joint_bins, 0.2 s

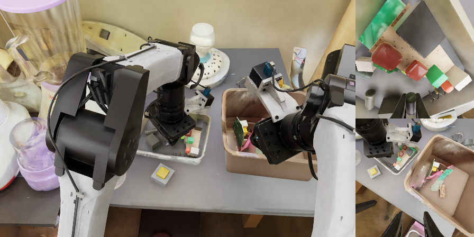R joints -24 69 60 -58 -26 -46, 271 -180 192, 49 26 -83, 45 -89 -1, 29. L joints -22 126 96 -62 0 32, 379 -15 33, -4 2 -100, -82 -58 2, 13. Camera -57 -20 665, 62 -2 -78, -3 -100 0

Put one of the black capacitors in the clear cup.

128 128 128 128 128 128 80 128 128 127 129 128 128 28
